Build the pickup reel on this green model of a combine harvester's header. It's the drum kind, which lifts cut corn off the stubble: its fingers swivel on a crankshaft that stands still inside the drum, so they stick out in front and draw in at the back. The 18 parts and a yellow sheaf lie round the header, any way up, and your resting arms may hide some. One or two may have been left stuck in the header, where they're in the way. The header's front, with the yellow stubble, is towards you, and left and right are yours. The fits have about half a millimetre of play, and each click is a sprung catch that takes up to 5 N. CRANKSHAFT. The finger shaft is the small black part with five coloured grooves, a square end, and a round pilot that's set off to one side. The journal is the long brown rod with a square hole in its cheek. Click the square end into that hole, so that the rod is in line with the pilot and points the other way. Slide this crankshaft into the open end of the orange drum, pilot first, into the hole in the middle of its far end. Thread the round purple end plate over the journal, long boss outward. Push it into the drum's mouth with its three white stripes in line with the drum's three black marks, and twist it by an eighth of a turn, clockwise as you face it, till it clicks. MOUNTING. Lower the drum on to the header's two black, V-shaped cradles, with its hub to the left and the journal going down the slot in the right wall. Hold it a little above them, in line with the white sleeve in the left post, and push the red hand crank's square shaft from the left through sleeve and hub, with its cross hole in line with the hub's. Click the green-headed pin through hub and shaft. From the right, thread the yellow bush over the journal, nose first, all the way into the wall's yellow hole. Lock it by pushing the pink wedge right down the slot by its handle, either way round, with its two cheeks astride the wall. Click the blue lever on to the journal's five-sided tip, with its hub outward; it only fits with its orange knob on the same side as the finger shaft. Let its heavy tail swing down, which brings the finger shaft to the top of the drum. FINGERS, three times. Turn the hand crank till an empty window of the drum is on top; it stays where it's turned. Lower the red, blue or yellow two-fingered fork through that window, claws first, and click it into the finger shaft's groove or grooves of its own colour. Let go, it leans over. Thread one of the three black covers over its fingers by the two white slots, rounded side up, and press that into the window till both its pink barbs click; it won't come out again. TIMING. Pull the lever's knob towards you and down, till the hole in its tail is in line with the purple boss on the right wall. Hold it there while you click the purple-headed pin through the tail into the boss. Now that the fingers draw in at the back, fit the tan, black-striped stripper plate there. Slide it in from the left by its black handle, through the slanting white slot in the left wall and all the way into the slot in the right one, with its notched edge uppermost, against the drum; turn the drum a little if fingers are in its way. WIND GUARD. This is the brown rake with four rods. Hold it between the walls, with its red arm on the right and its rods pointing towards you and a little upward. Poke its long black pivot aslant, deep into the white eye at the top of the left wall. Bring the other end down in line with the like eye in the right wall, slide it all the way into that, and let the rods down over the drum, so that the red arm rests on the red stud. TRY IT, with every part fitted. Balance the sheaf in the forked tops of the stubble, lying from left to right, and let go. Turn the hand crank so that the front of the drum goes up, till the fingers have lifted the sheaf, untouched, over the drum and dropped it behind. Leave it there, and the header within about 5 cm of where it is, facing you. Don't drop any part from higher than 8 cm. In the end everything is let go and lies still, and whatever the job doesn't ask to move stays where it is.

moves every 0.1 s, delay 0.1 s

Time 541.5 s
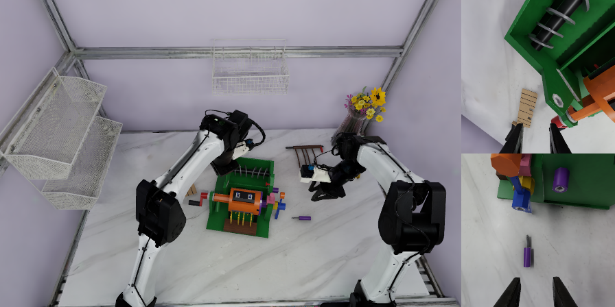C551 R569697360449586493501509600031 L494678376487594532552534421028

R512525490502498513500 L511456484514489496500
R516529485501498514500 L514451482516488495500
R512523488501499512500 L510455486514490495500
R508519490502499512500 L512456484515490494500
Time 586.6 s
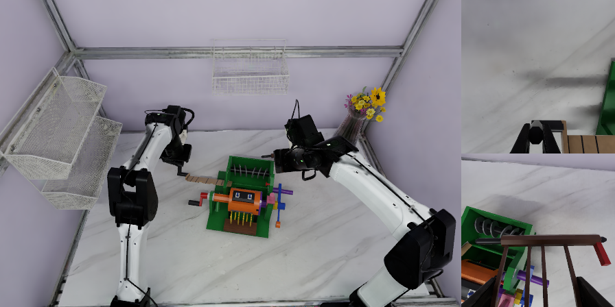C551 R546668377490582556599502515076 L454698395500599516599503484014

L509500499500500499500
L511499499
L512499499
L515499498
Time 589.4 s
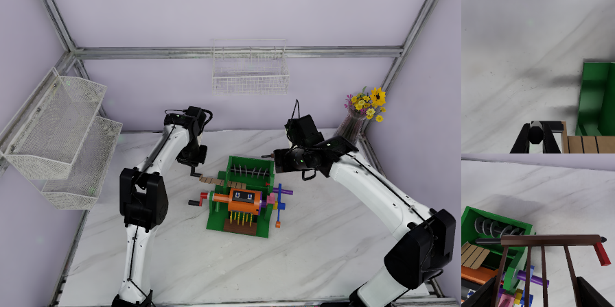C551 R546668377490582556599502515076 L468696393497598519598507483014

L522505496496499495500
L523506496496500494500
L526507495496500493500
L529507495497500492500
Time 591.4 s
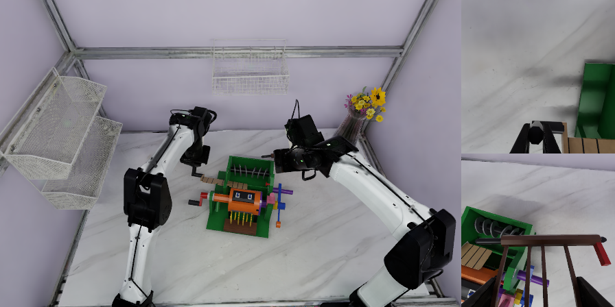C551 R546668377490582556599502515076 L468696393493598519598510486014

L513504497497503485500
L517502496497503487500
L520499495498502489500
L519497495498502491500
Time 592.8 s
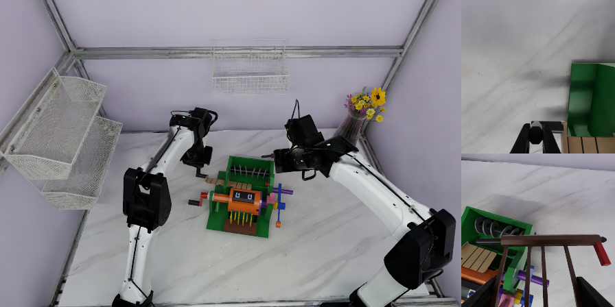C551 R546668377490582556599502515076 L473697393499598519598504483014

L526500494496500492500
L526501494497500492500
L527501494496500492500
L530502494497500492500
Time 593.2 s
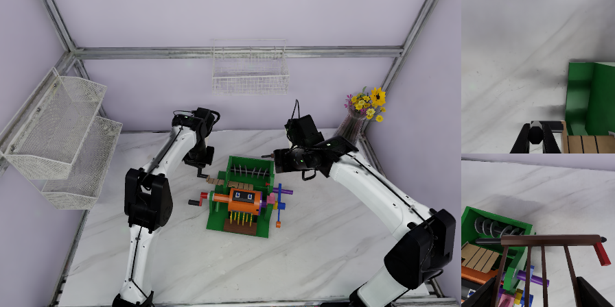C551 R546668377490582556599502515076 L474696392498598519598506484014

L530502494497500491500
L532502494497500491500
L532503495496501491500
L532502495496501491500
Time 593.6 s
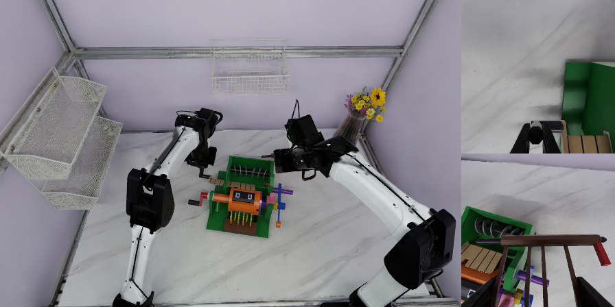C551 R546668377490582556599502515076 L476696391496598519599507484014

L533503495497501490500
L535503495497501490500
L536503495497501490500
L536503495497501490500
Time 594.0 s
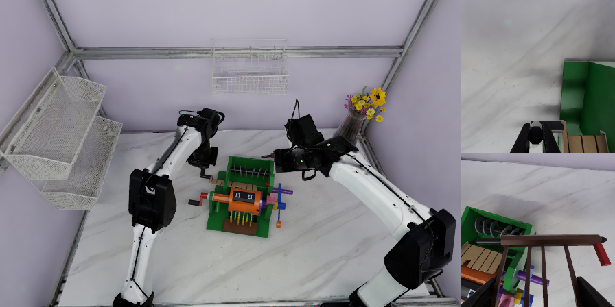C551 R546668377490582556599502515076 L476696391495598518599508485014

L538503495498501490500
L538503495498501490500
L538503496499502491500
L538503496498502490500
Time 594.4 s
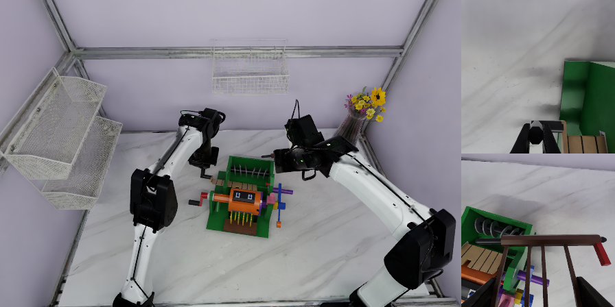C551 R546668377490582556599502515076 L477696391494598518599509486014

L538503496498502490500
L538503496498503489500
L538503496499503489500
L538503496499503489500
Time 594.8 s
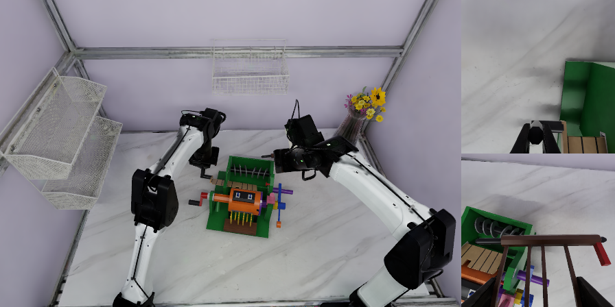C551 R546668377490582556599502515076 L477696391493598518599510487014

L537503496499503489500
L500500500500500500500
hold
L502500499
L504500499
L504502499499501497509
L504504500499501495500
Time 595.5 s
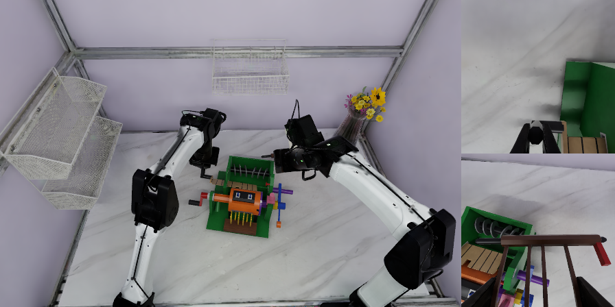C551 R546668377490582556599502515076 L477696391492598518599510487014

L504506500498502494500
L505507499497502492500
L504506498497502490500
L504507498496501489500
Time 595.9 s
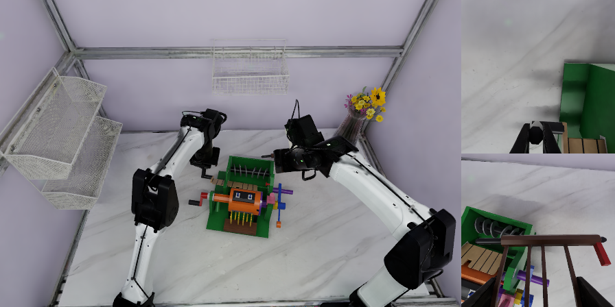C551 R546668377490582556599502515076 L477697392494598519599509485014

L505506496496501491500
L506504496496501492500
L508503495497501494500
L509502495497500494500
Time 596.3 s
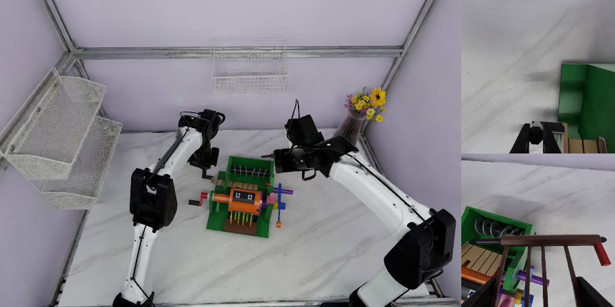C551 R546668377490582556599502515076 L477698392497598518599505485014

L508503495497500494500
L511502495497500494500
L514502495497500495500
L513502495497500495500
L514502494497499495500
L514503494496499495500
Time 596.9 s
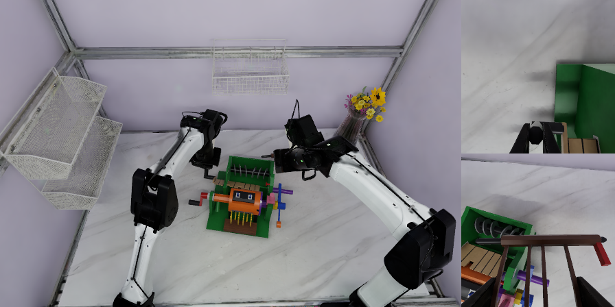C551 R546668377490582556599502515076 L480698392498598519598505483014

L512504495496499495500
L513504495496499495500
L515505495496499495500
L515505495496499495500
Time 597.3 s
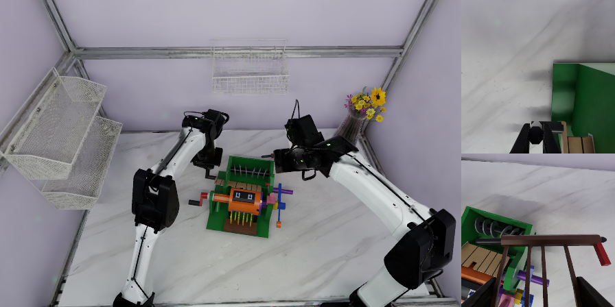C551 R546668377490582556599502515076 L481697391498598519599505484014

L515506495496499495500
L517506496496499495500
L517505496496500495500
L517505496497500495500
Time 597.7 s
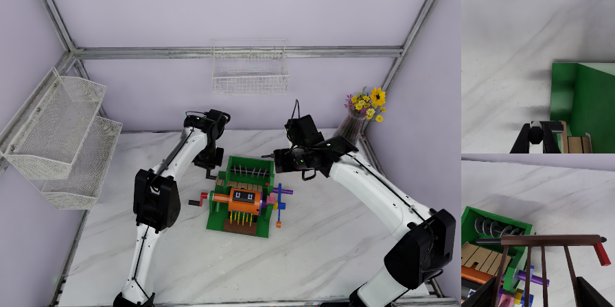C551 R546668377490582556599502515076 L482697391497598519599506485014

L515505497497500495500
L513505497497500495500
L510506498497499495500
L509506498497499495500
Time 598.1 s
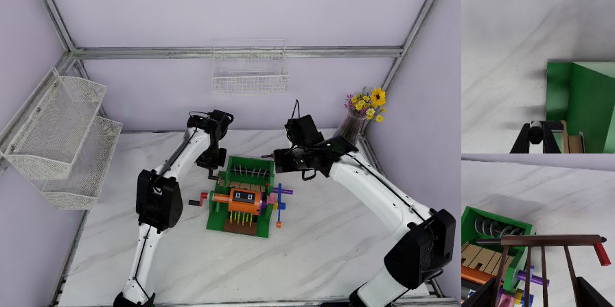C551 R546668377490582556599502515076 L484697391497598519599506484014

L509506498497499494500
L508505499497499495500
L505505499497499496500
L502503499
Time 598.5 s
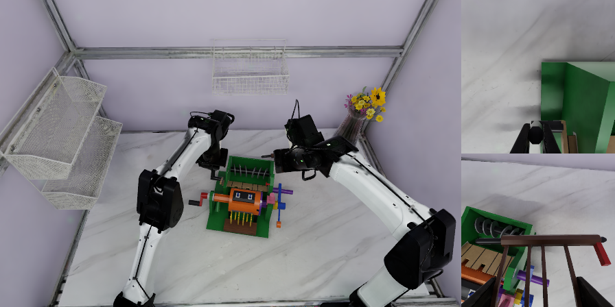C551 R546668377490582556599502515076 L486698390501599517599502484014

L499502499
L498502500
L497502500
L497501500
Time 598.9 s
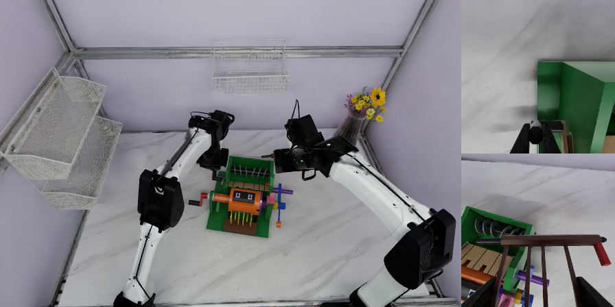C551 R546668377490582556599502515076 L487698390502599516599501485014

L498501500
L498501499
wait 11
L501501499
L503500499
L505500498
L506500498
L508500499500500498500
L510500499
L512500499500500497500
L513500498499500496500
L513500498499500496500
L513500498499501496500
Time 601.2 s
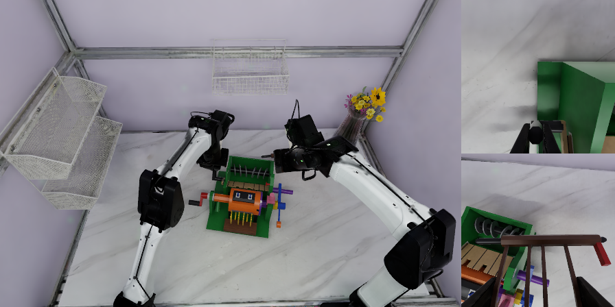C551 R546668377490582556599502515076 L487698390502599516599501485014

L513500498499501496500
L513499498499501496500
L513500498499501496500
L513500498499501496500
L512500498499501496500
L511499498500501496500
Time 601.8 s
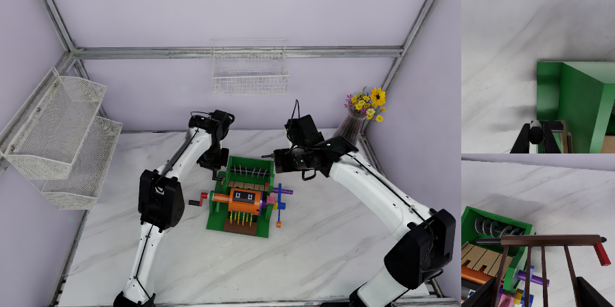C551 R546668377490582556599502515076 L487698390503599516599500485014

L510500498500501497500
L508500498
L508500498
L508499498
L508498499
L508497498
L508496498
L507496498
L507495498
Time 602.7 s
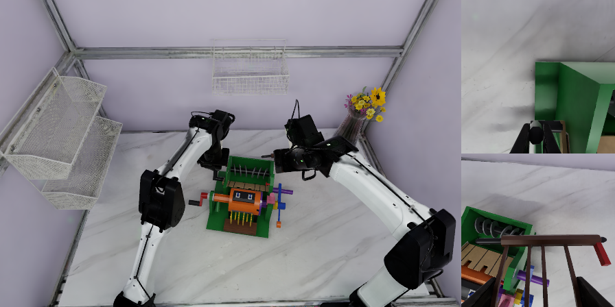C551 R546668377490582556599502515076 L488698390503599516599499486014

L507495498
L507494499
L505495500
L505495499
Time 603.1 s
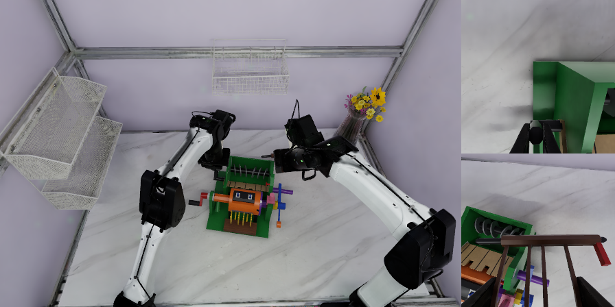C551 R546668377490582556599502515076 L488698390503599515599499486014

L505495499
L505495499
L505495499
L504495500
L504495500
L504496500
L504496500
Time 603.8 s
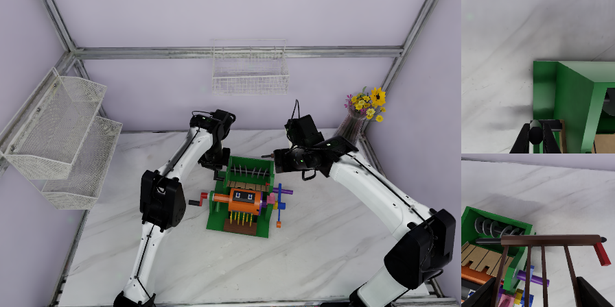C551 R546668377490582556599502515076 L488697390503599515599499486014

L504496500
L502498499500501499519
L501499499500501500519
L497500499500500502511
